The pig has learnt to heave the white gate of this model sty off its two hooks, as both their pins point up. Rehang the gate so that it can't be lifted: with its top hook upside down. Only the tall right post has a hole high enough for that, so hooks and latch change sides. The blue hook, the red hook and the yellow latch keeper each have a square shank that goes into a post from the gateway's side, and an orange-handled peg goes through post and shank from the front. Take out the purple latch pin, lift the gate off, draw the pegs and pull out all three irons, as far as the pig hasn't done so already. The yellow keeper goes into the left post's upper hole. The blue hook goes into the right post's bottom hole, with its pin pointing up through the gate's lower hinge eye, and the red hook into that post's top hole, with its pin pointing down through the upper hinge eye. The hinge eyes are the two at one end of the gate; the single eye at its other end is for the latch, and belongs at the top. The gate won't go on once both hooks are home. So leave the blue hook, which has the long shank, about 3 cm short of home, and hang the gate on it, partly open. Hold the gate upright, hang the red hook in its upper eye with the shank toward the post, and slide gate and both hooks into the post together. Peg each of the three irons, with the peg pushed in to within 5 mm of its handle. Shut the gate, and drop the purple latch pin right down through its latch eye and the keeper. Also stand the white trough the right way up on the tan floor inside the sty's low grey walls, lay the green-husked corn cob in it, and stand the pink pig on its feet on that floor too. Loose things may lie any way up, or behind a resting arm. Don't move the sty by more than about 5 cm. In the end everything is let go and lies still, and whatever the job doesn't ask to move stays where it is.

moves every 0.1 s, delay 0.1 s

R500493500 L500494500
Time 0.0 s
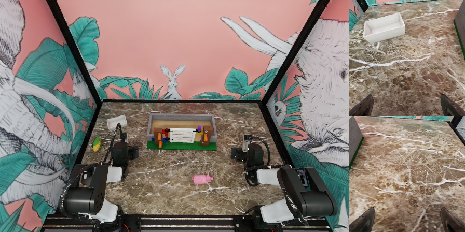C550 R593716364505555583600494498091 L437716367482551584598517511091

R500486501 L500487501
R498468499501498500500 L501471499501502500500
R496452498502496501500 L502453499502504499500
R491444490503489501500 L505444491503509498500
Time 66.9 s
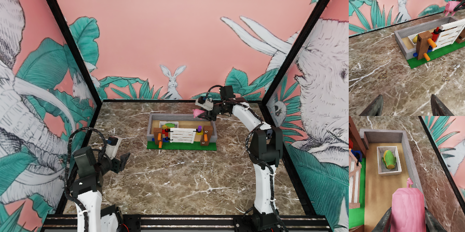C550 R536691402426564523517486597042 L447678339536546581590507456064

R487513506495502499490
R490517502492504498490
R494515501491506498490
R495514502491507498490
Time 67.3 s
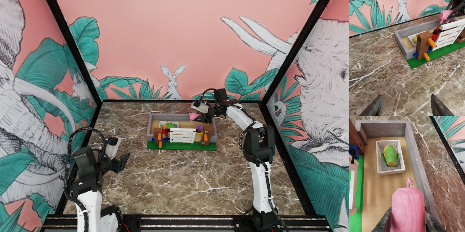C550 R533700402428568517518494598042 L447678339536546581590507456064

R496513503493506499490
R496510503495505499490
R497505504497504500490
R497503504499503500490
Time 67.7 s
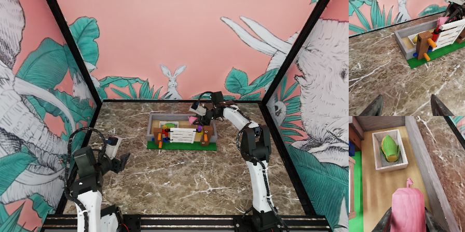C550 R532707401431571514522502597042 L447678339536546581590507456064

R497501504499502501490
R497500504
R497501504
R497501504
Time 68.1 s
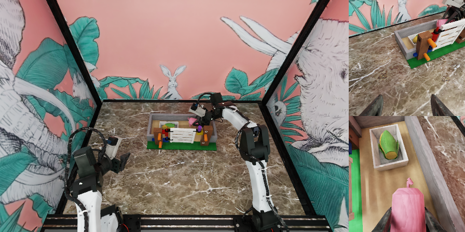C550 R532709401431572513523504597042 L447678339536546581590507456064

R497501505
R497501504
R497500503
R497499502
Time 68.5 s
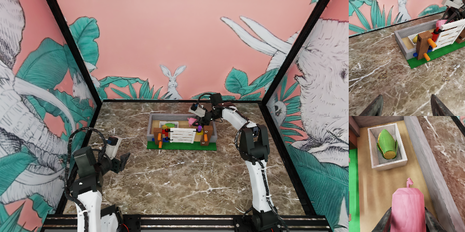C550 R532710401431571514523504597042 L447678339536546581590507456064

R497498502
R497498502
R497498502
R497498502
R497498502
R498498502
R498498502
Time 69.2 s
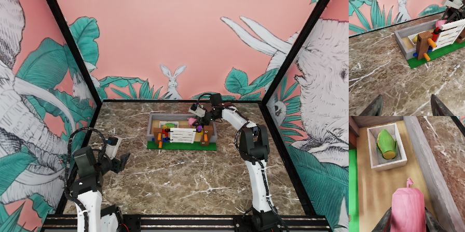C550 R531710402431571514524503597042 L447678339536546581590507456064

R498498501
R499498501
hold
R499498500
hold
R499498500
R499498501
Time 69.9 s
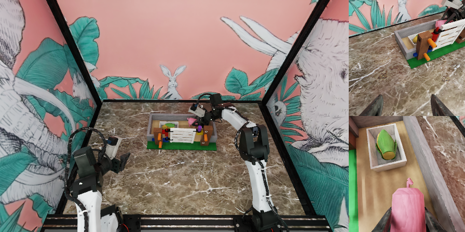C550 R531710402431571514524503597042 L447678339536546581590507456064

R499497501
R499497501
R499498501
R499498501
R499498501
R499498501
R499497501
R499498500
R499499500500500500490
R499500500
R500503500501501499490
R500506500501501498490
R501507500
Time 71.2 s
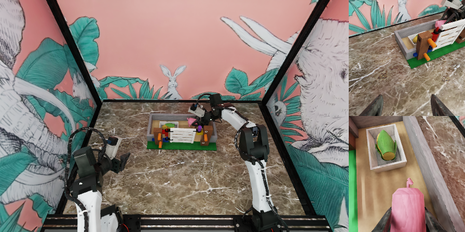C550 R531712401431571515524504597042 L447678339536546581590507456064

R501504501
R501505502502500498490
R501505502
R501506502
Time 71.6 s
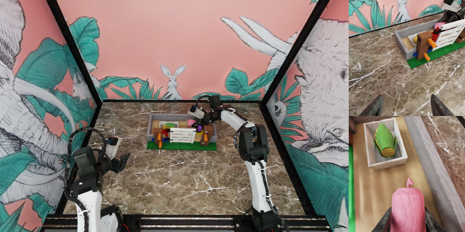C550 R531713401432572515525503597042 L447678339536546581590507456064

R501509501
R501509501
R501509500
R501507501
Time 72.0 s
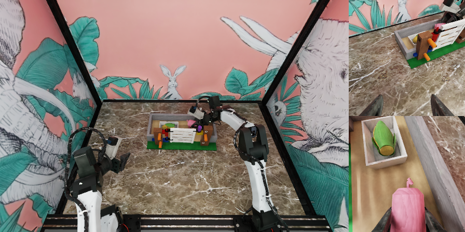C550 R531715401432572515525503597042 L447678339536546581590507456064

R501505501
R501503501
R501503501
R501503500
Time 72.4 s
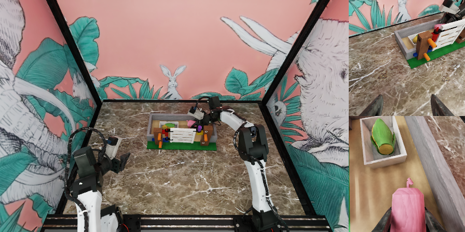C550 R531716402432572516524502597042 L447678339536546581590507456064

R501503500
R501503500
R501503500
R501502500
R501502500
R501502500
R501502500
R501502500
R501502500
R501502500
R501502500
R501502500
R501502500
hold
R500500500
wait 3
R500500500500500500540
R500500500500500500540
R500500500500500500534
hold
hold
